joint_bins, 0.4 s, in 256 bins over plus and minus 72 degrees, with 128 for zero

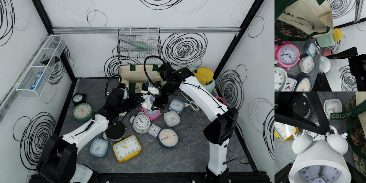R joints 30 115 121 -78 -22 -46, 346 -25 229, 5 46 -88, 99 -16 -3, 93. L joints -28 82 52 7 21 -61, 358 46 236, 60 -72 -35, -6 -47 88, 4. Camera -126 74 886, 64 -1 -77, -1 -100 0

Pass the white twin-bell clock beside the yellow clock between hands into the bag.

121 119 134 112 124 119 255 129 128 130 127 128 125 0
